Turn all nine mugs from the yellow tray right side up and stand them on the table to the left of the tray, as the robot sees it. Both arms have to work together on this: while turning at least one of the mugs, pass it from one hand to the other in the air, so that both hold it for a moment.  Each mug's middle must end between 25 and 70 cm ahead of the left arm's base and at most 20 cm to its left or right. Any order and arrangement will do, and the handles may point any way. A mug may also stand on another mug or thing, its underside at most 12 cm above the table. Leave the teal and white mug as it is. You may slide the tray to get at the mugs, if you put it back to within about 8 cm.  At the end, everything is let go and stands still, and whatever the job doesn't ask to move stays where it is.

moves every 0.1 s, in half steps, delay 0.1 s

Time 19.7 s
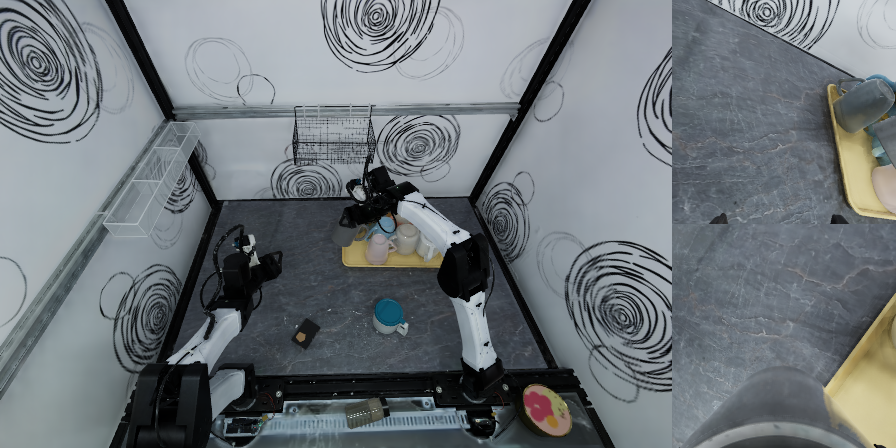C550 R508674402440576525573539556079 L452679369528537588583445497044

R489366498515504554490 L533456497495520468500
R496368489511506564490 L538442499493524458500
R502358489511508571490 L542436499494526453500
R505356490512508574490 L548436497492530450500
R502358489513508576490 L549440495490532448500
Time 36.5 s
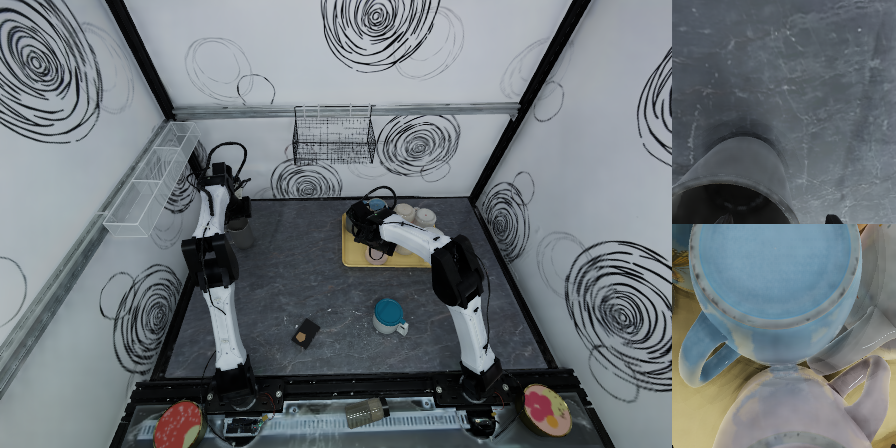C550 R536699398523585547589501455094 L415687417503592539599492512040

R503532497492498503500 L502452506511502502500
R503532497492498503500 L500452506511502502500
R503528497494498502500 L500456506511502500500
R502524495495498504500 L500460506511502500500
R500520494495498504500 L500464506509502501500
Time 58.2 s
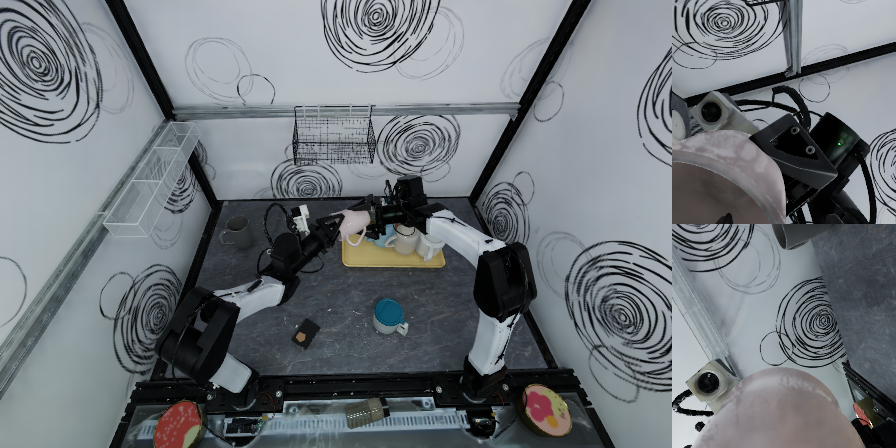C550 R509655385404527503524590464075 L505645379569485571507404473040

L505502515
L501498508
L500496506501498502460
L499498504501498502460
L499496504501498502483
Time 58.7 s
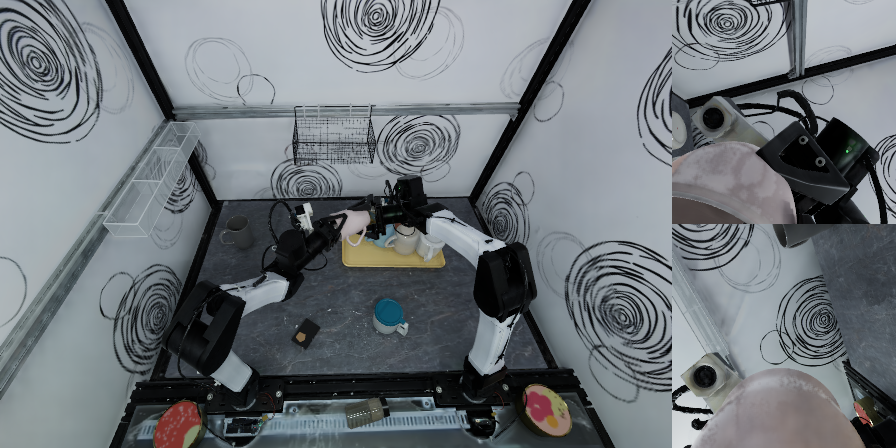C550 R509655385404527503524590463074 L506646381569486571508404474010

L501496502501498504491
L501496502501498504491
L501496502501500502491
L501496502
hold
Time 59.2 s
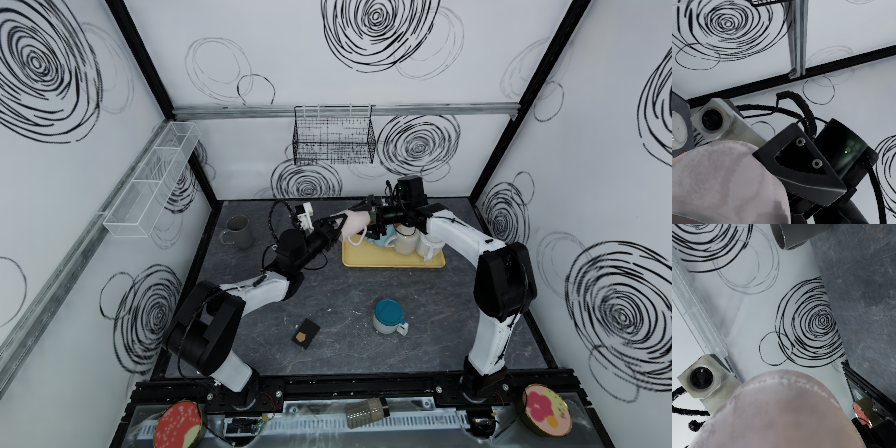C550 R510655385404527503524590463074 L506646381569487571508404474010

R498498501502500499522
R498498501502500499522
R498498501502500499519 L498496501
R500498500 L497482499507500495491
L497478497509500495491
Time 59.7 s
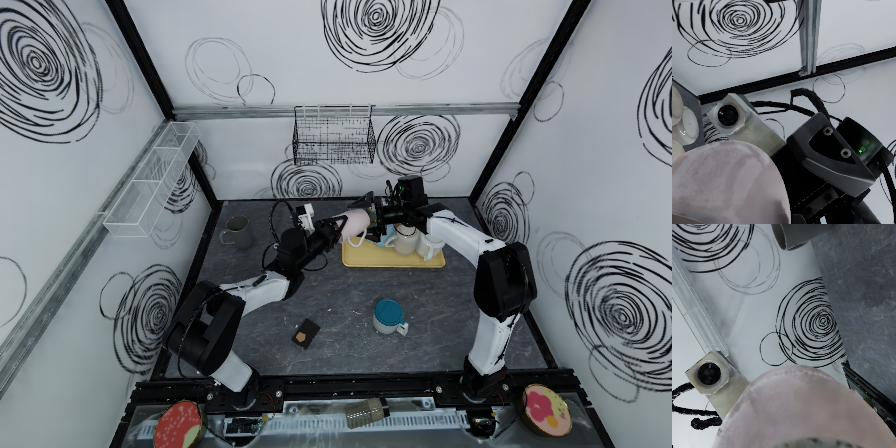C550 R510655385404527503524590464094 L506648381569491572511403477010

L497478497509500495491
R503500497 L497480497509500495491
R508500493499498498500 L496480495509500495491
R538498486497496497500 L487482488507502495491
R565494479495492498500 L479488482506502498491
R586490479502494493500 L469504473502508506491
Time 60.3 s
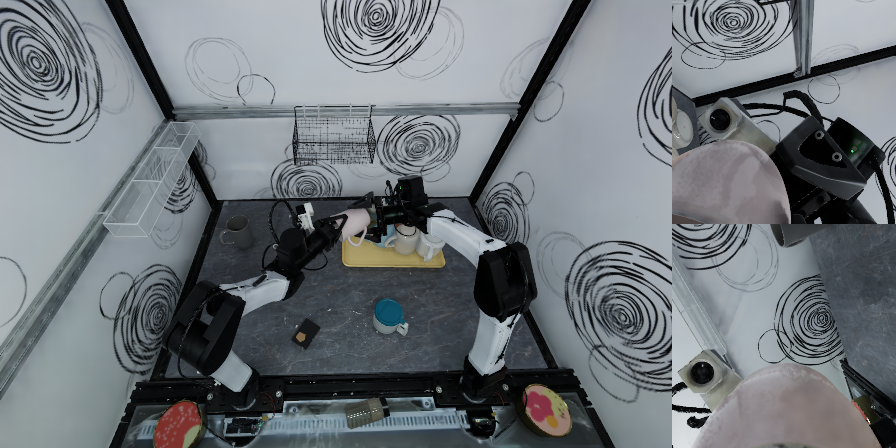C550 R512655384404527501525589463094 L506647381569488571510404475010

R600486483510498488500 L460516466500512511491
R579486477514498486500 L462510467500512513491
R569498475514498474500 L459524464496516525491
R566516476512502464500 L454540461493520534491
R566526478507504455500 L436558466488518543491
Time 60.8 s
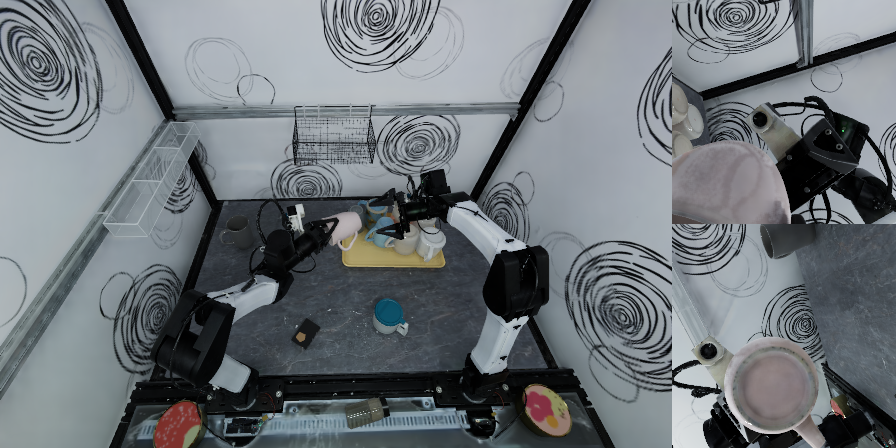C550 R528652385407536505533590472094 L498648377574493567516405472010

R569536475501508451500 L428568471485516546491
R562532477499508456500 L444568474482514538491
R561534475499508456460 L445566473482514538491
R562530473498508454460 L441558473483514540491
R562524473499506456464 L440544475486514537491
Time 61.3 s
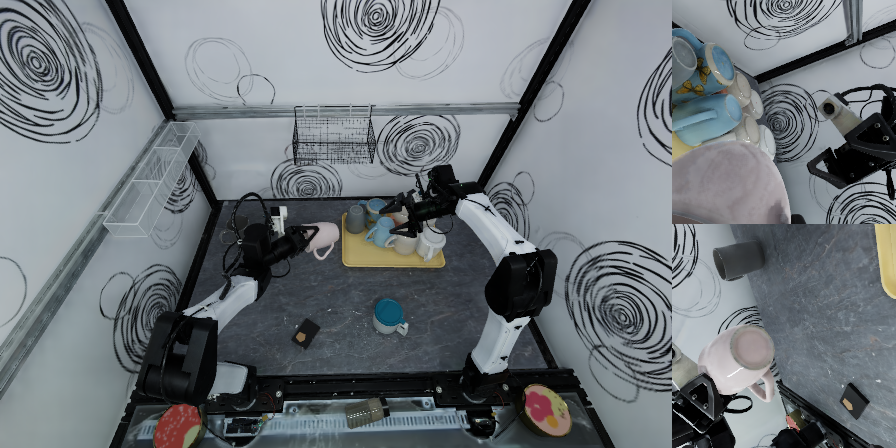C550 R536656384417554510550582473066 L484657376575513565536410476010

R567520473501508455484 L432534478488512538491
R571520472502508454492 L435538473487514539491
R567522473501508457500 L440542469486514537491
R569520475502508454500 L438548465481514537491
R570520476502508452500 L436556464478516538491
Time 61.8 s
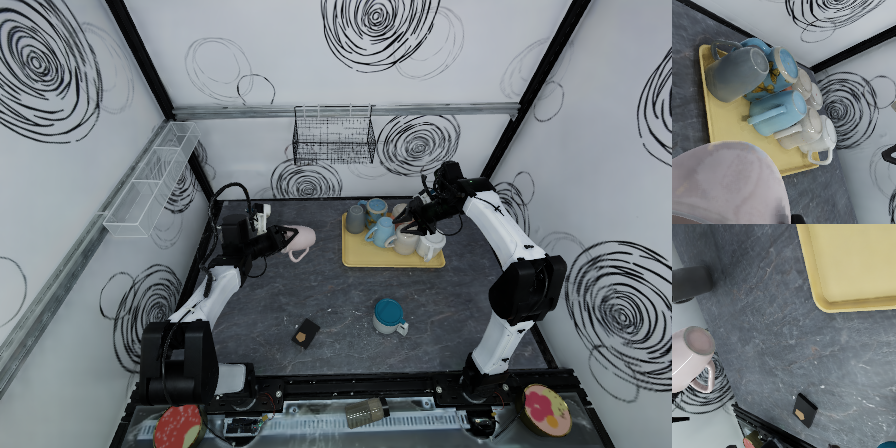C550 R545658382432571516567570473040 L468661378569532566558421478010

R564518477502506459500 L448554464475516530491
R566518476502506459500 L446560462470514530491
R569518473503506456500 L444564459469514531491
R563518475502506459500 L450558461469510526491
R567522473501508457500 L441558460468508529491
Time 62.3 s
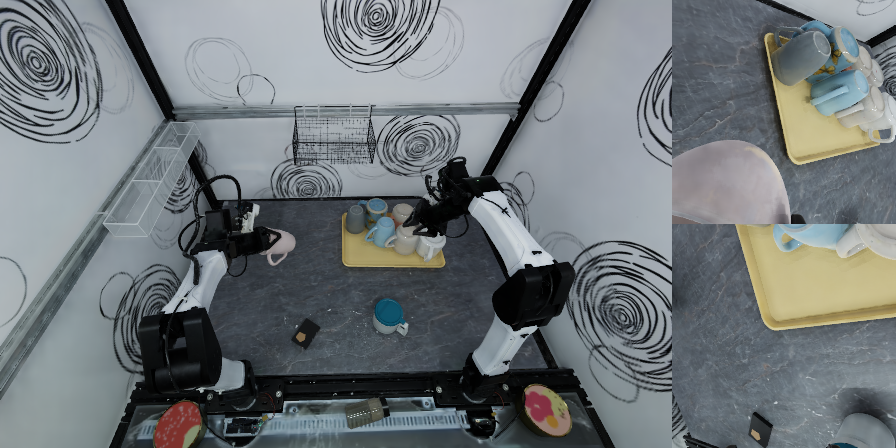C550 R555659381451584523581554475040 L452667378559552561576438480010

R568528471499508456500 L437558457466508529491
R564530470496508459500 L446552458466508523491
R566530470497508456500 L441554456467508525491
R568530471498508454500 L440556452465508526491
R566528470499508456500 L444554452464506524491
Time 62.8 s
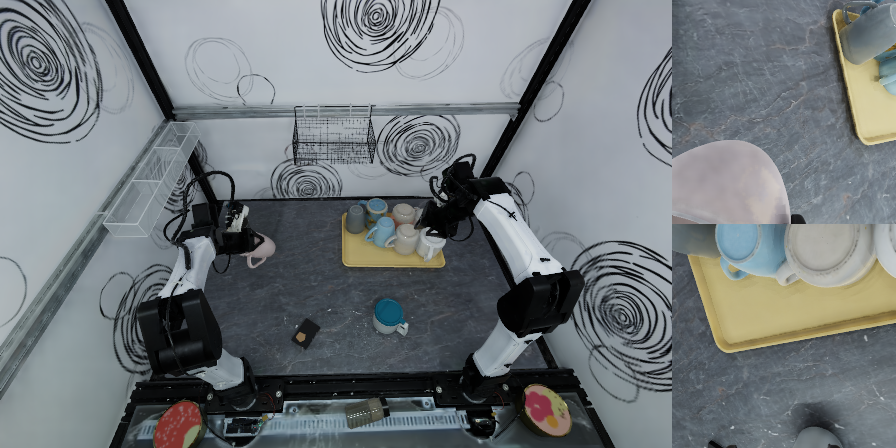C550 R563660380468590529588539473040 L440673378548567557587453483010

R564526470501506455500 L438554452463506526491
R561526469501506455500 L437554449463506526491
R558524472502506459500 L443550449464506524491
R552526479503504463500 L438552446462506525491
R550528484504504464500 L436554447463506526491
